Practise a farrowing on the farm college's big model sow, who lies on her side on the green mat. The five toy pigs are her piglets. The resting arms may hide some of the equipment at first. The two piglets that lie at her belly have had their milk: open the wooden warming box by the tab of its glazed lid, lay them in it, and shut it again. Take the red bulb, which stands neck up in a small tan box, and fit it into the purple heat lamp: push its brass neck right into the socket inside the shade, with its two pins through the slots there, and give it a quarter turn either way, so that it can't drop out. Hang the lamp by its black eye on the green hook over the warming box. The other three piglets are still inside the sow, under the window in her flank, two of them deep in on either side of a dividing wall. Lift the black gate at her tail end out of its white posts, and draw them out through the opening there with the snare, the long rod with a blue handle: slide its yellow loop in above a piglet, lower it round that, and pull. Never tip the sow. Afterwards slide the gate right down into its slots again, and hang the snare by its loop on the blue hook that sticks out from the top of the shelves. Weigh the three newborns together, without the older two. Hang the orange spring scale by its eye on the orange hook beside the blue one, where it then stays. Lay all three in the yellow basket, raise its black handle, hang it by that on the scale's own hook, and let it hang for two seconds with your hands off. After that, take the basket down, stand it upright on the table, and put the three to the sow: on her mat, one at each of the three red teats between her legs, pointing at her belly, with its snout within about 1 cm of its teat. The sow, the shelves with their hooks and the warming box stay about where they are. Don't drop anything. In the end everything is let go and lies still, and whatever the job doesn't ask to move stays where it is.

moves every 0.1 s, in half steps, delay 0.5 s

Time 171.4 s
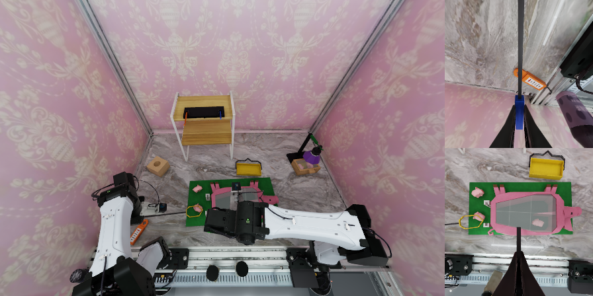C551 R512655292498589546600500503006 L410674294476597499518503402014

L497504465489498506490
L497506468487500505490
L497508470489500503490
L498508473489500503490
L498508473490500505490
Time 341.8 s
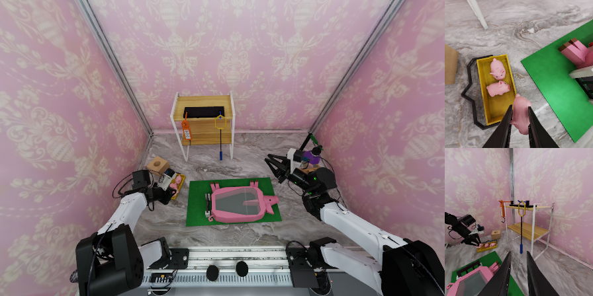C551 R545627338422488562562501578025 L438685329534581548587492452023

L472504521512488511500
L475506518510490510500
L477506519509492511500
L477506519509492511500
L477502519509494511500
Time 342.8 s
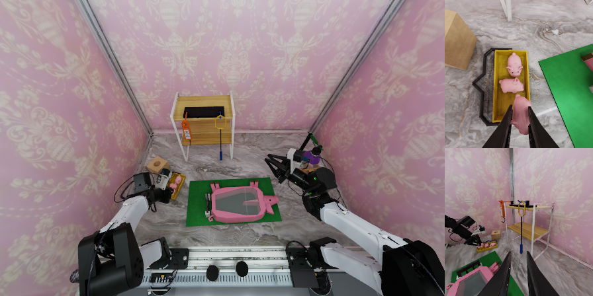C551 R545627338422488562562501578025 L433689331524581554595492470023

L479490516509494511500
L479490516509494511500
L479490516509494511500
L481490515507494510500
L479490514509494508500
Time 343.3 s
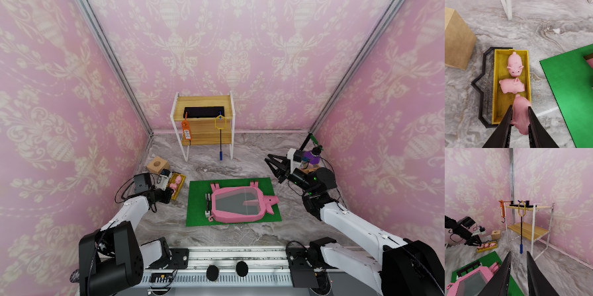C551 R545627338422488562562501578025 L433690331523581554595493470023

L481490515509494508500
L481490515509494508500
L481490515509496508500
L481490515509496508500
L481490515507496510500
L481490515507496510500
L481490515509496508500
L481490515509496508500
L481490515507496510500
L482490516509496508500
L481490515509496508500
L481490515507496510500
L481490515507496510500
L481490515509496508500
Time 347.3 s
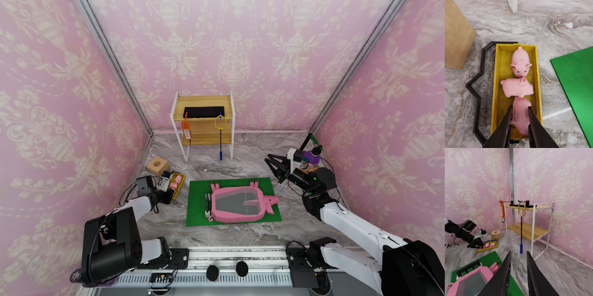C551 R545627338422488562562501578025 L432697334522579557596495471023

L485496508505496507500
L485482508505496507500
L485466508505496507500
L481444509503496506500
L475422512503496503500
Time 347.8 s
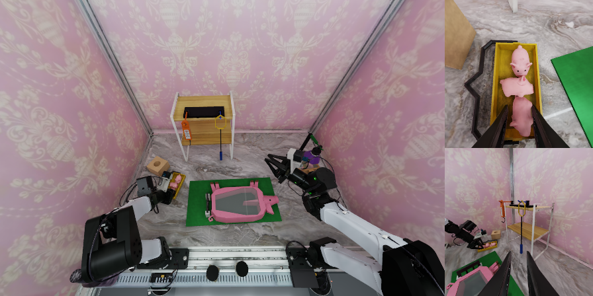C551 R545627338422488562562501578025 L431697334522579557596495471038

L458434513494498495500
L449462502485502484500
L452490491478506477495
L461506483475510471495
L473504485478514474495
L478496491484514477500
L488492492491512483500
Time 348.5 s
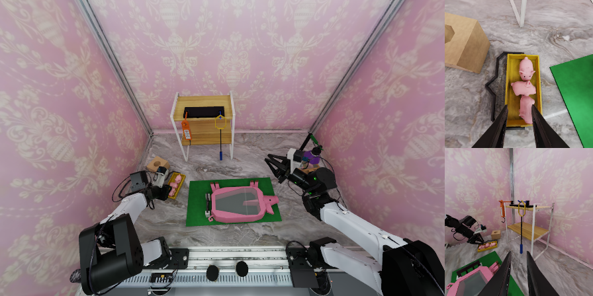C551 R545627338422488562562501578025 L427688336521580557596493474038

L493492490494510486500
L491492492492508488500
L486492498494508489500
L484494499494506489495
L487494496494506489495
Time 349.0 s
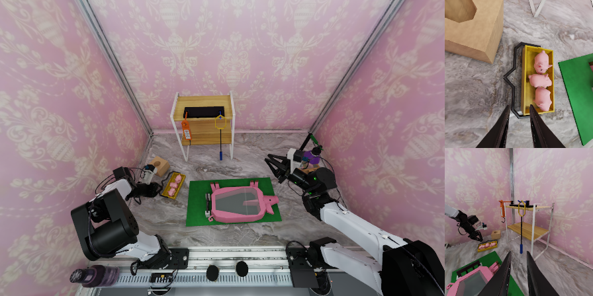C551 R545627338422488562562501578025 L417689335534583544594474476032

L493494496495506490500
L493492496497504492500
L494492497498504493500
L494492500
L496492502
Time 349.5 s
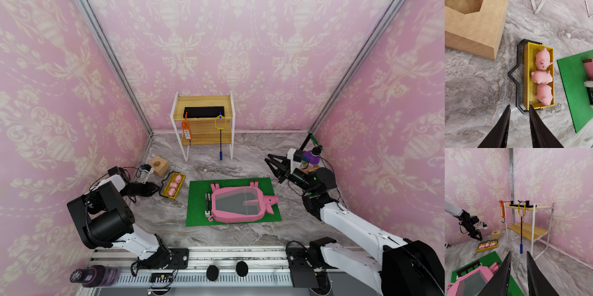C551 R545627338422488562562501578025 L414690334542582539591466475029

L499492501
L499492501
L497492503
L497492503
L497494503
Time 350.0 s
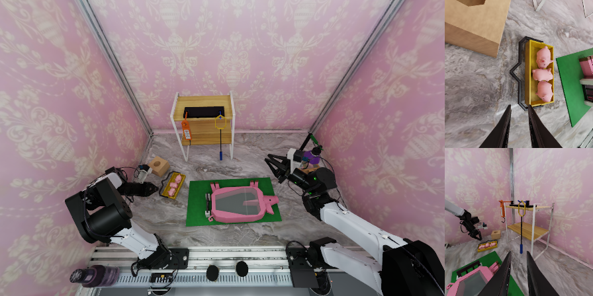C551 R545627338422488562562501578025 L413690334545582536589461476028

L497496500
L497496500
L497496500
L499496501
L499496501
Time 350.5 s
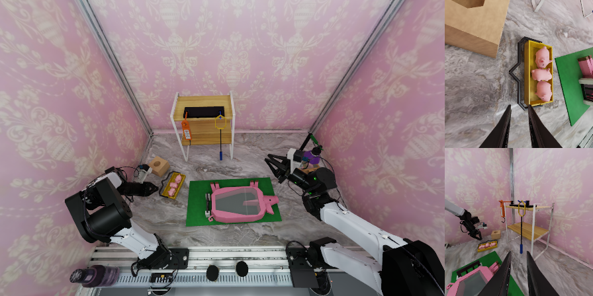C551 R545627338422488562562501578025 L413689334546581536589461475028

L499496501
L499496501
L499496501
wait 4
L504510504500500503500
L509520508
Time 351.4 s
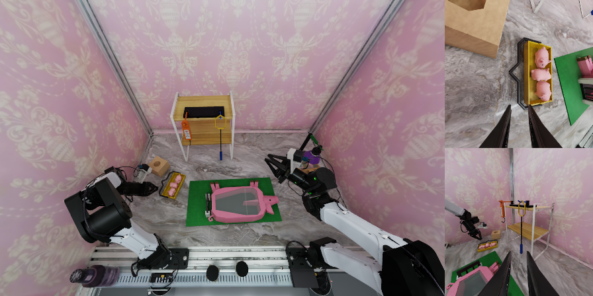C551 R545627338422488562562501578025 L413689334546581536588461474028

L513530512
L517538513499500504500
L516532506
L513530509
L509528508
L509530505
L510530504
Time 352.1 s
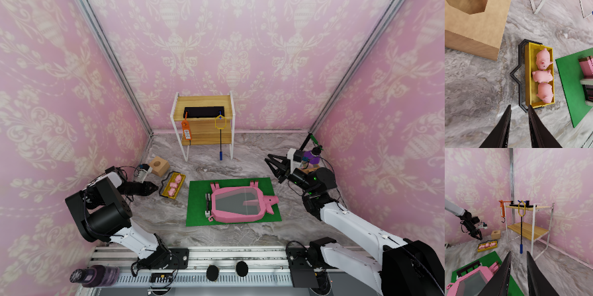C551 R545627338422488562562501578025 L413690335546581537589462473028

L510528504
L509522503
L509522503
L507522501
L507522498
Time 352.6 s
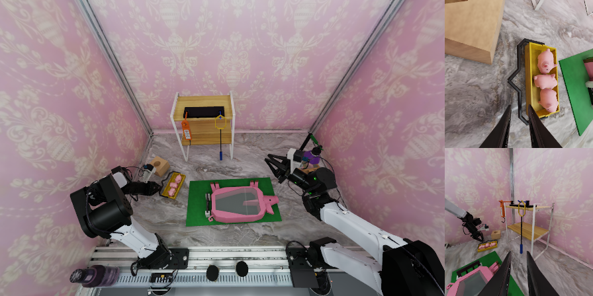C551 R545627338422488562562501578025 L415694337546581537588462472028

L507520495
L505516494497498503473
L504514496497498503473
L504514496497498503490
L504512496
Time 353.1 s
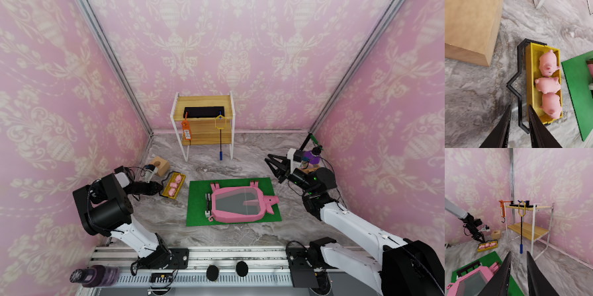C551 R545627338422488562562501578025 L417696338546581537588462473028

L503512494
L503512494
L503510494497498509496
L503508494499498513496
L503508494499498513496
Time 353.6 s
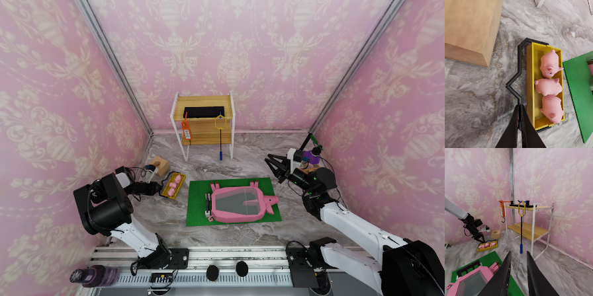C551 R545627338422488562562501578025 L417697338546581537588462473006

L503508494499498513496
L503510494499498510496
L503510494497498509496
L503510494497500509496
L503510494497500509496
L503510494497500509496
L503510494497500509496
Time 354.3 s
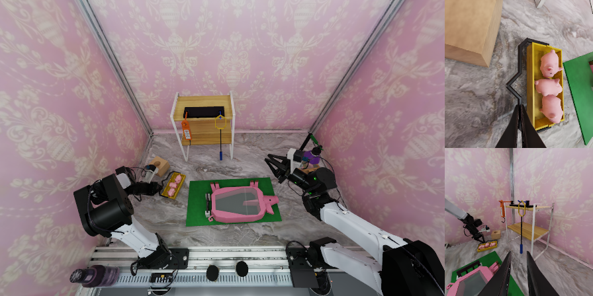C551 R545627338422488562562501578025 L417697338544581538589464473006

L503510494497500509496
L503510494497500509495
L503510494496500507495
L498510493496500507496
L495508493497500506496
L495508493
L495502493499500516495
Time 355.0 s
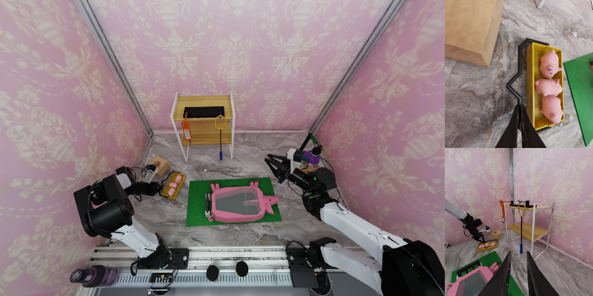C551 R545627338422488562562501578025 L417697338544581538590464474006

L495496493502498527495
L495490493507498542495
L494486495509498549495
L490486493509496555496
L487486496511492556495
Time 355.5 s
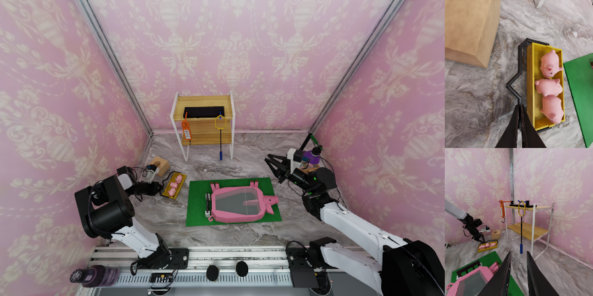C551 R545627338422488562562501578025 L418697338543582539590466474006

L486486495511490556495
L486486495511490556495
L487488493511488556495
L488488492511488556495
L488490492512486558495
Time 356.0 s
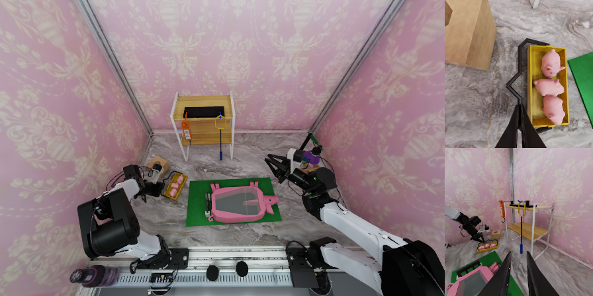C551 R545627338422488562562501578025 L420693338522587545595492470006

L487490491511486556495
L487492488511484556495
L488492486511484556495
L488494483512484558495
L488494481512484558496
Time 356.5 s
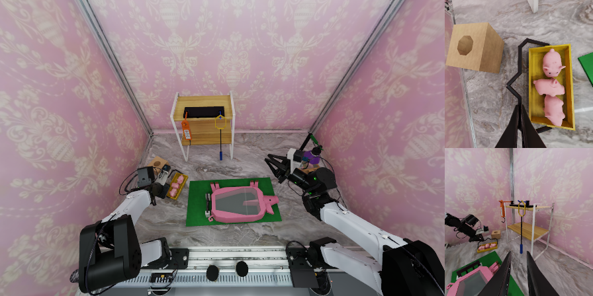C551 R545627338422488562562501578025 L422688338492583555591528470006

L488496481512482558495
L488496481511482556496
L488498481511482556496
L491498481511484553496
L489486482509486546496
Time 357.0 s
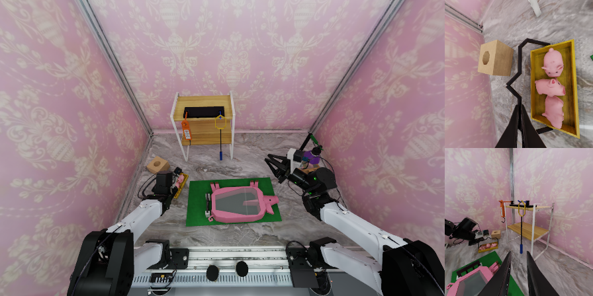C551 R545627338422488562562501578025 L426685338464568564575561476006

L487472482507488539496
L484440485504492525496
L487410493502496518496
L497400506506512511496
L514400521509526508496
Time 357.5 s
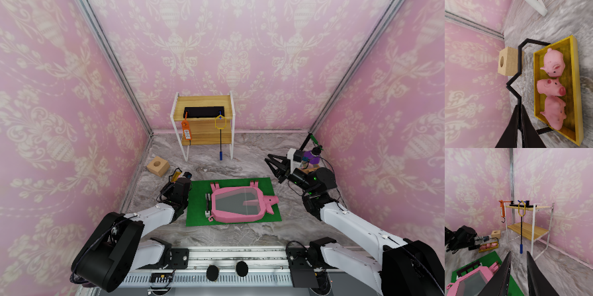C551 R545627338422488562562501578025 L430682337443545569550585485006

L524422527505540507496
L531438531499550507496
L535444533499554504496
L540444534502558504496
L547442535503562503496
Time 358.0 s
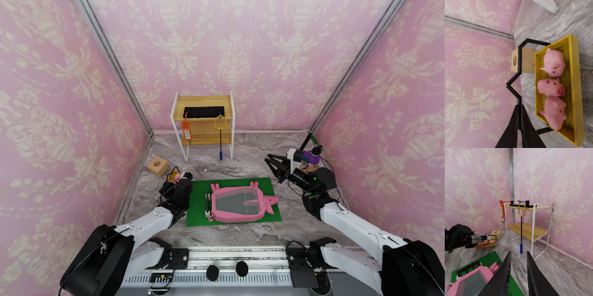C551 R545627338422488562562501578025 L429673334440537571539591486006

L549438535503564503496
L554432536504564501496
L557420539508566500496
L557412539513566498496
L557410536514566497496
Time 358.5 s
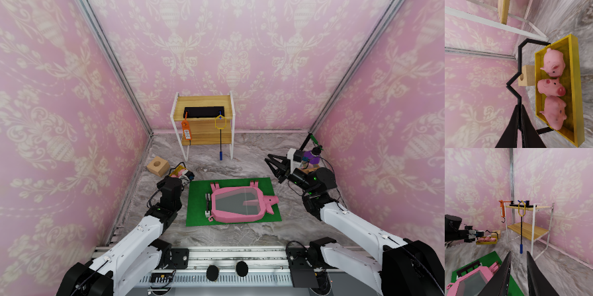C551 R545627338422488562562501578025 L434664338462537585532591474006

L558410532515564498496
L558414529514564499496
L553420528513560498496
L549426524511556500496
L543428521513550498496
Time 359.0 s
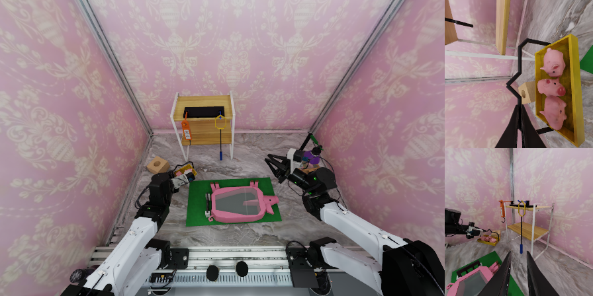C551 R545627338422488562562501578025 L440659343492541591521590461006

L540430518513546498496
L531438529513536498496
L523446535513526498495
L515452531513518498496
L507452528514512499496
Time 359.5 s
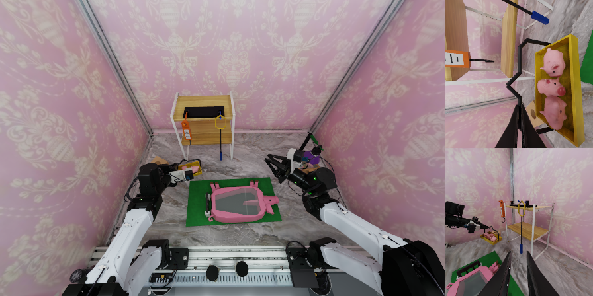C551 R545627338422488562562501578025 L447651347521541589510589456006

L503448530517508499496
L500446533517506499496
L498446534518504498496
L498444528518504498496
L497442530520504499496
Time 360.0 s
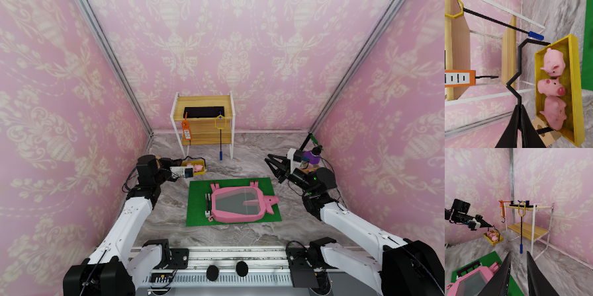C551 R545627338422488562562501578025 L451649351536542583503588453006

L498440531520504499496
L498442531520504499496
L498444526518502498496
L498444520518502498496
L498442520520502496496
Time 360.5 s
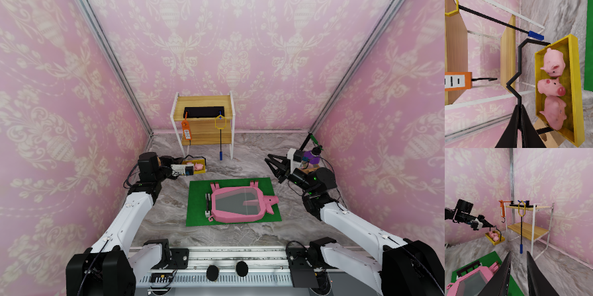C551 R545627338422488562562501578025 L452650354537544582502588452006

L498444520518502498496
L498444520518502498496
L499444518518502498496
L499446518518502498496
L498446517518502498496
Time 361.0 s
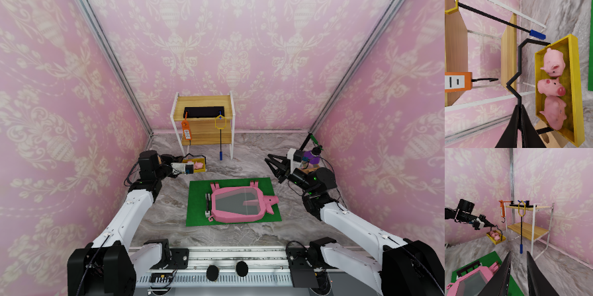C551 R545627338422488562562501578025 L452649355537543582502588452006

L498446517518502498496
L498446517518502498496
L498446517518502498496
L498446517518502498496
L499452516515502498496
L499466510511502497496
L500484506
L500496500
hold
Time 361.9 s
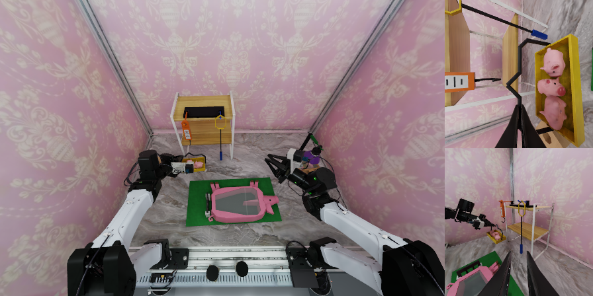C551 R545627338422488562562501578025 L452648356537541583502589455006

hold
hold
L500496506501502499496
L502494513504504498496
L504492520506506497496
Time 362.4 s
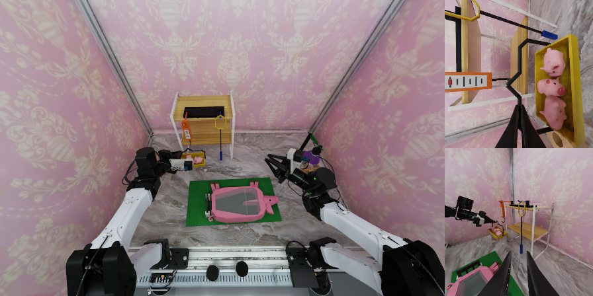C551 R545627338422488562562501578025 L451643358538536585502592460006

L505488521508506497496
L505486521508506497496
L504486523508506497496
L502488524507504498496
L500492524
L501494523
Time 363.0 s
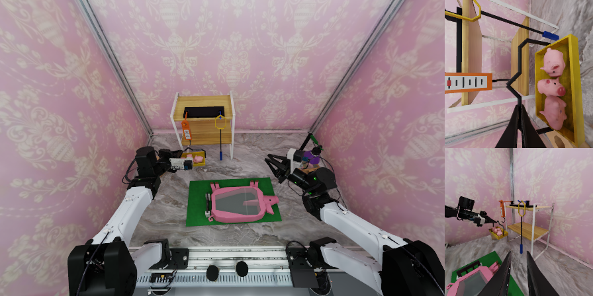C551 R545627338422488562562501578025 L452643359540535585502592461006

L501494523
L500496524
L500498524
L501498523
L501500520
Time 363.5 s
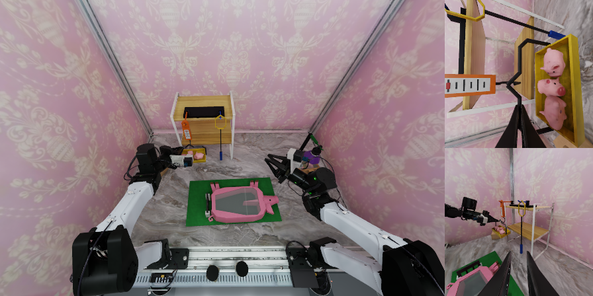C551 R545627338422488562562501578025 L452641364543531585502593464006

L502500513
L502500507
L502500504
hold
L503506503
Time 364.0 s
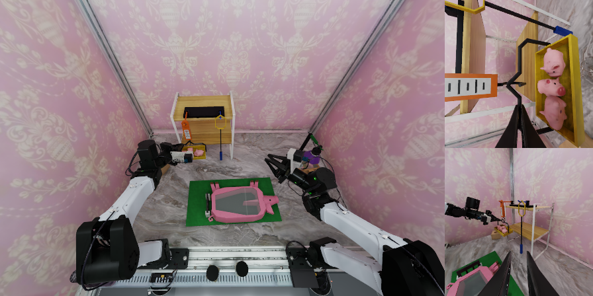C551 R545627338422488562562501578025 L452641368543531585502594465006

L503514503
L503522503
L503530503
L503538500
L503544497
L503546494493500499496
L503542494
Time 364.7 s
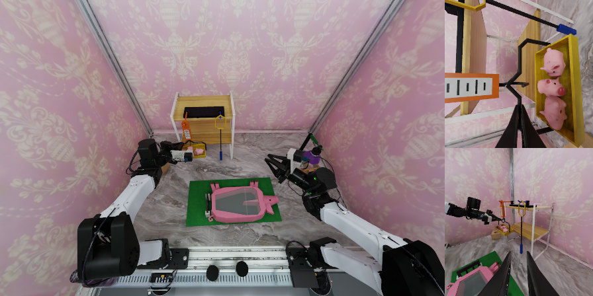C551 R545627338422488562562501578025 L452640370543530585502594466006

L504538493
L504538493
L504540493
L503542494
L503536494
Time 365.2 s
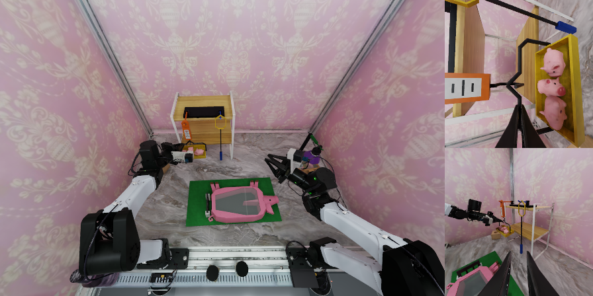C551 R545627338422488562562501578025 L452644370543529586502594467006

L503530494
L504526493
L504528493493500499496
L503530491493500499496
L503530491493500499496
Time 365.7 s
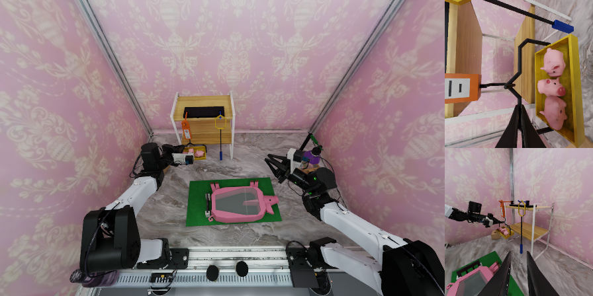C551 R545627338422488562562501578025 L452646370543529586502594467006

L504530493493500499496
L504530493493500499496
L504530493491500497496
L503530491491500497496
L503530491491500497496
L503530491491500497496
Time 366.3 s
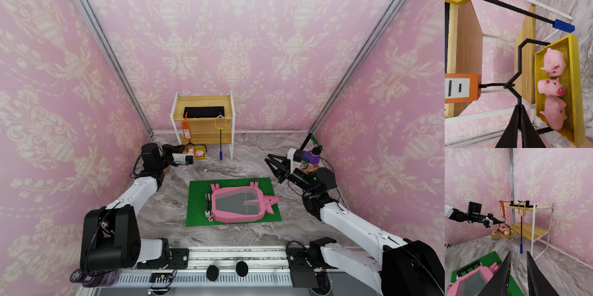C551 R545627338422488562562501578025 L452646370543528586502595468006

L503530491491500497496
L503530491491500497496
L503530491492500500496
L503526494492500500496
L501518496494500500496
L503516497
L503516497
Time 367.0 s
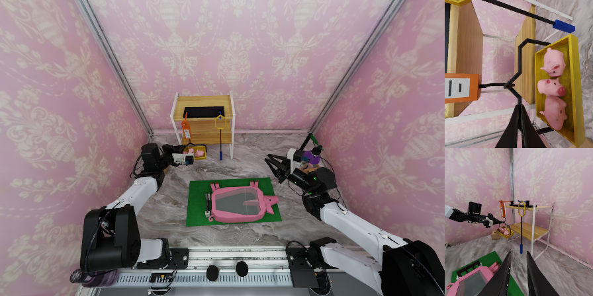C551 R545627338422488562562501578025 L452646370543528586502595468006

L501516496
L501514496
L501514496
L503514497
L503514497
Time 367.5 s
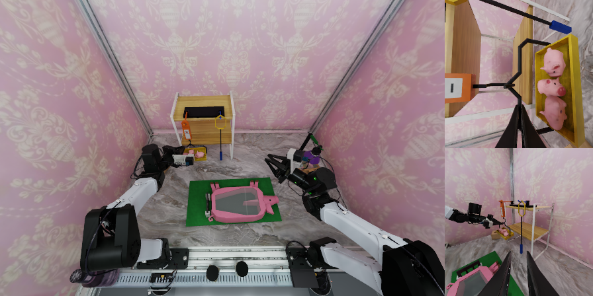C551 R545627338422488562562501578025 L452648370543528586503594467006

L503514497
L501516496497498500496
L503518494500498500496
L501518493
L498514496504496501496
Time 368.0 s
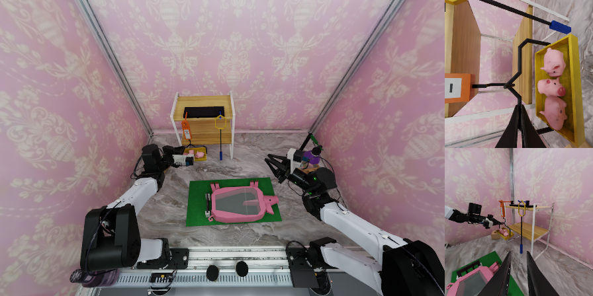C551 R545627338422488562562501578025 L452648370543529585503594467006

L499508499
L497506500
L496504502
L496506502
L497508500496496502535
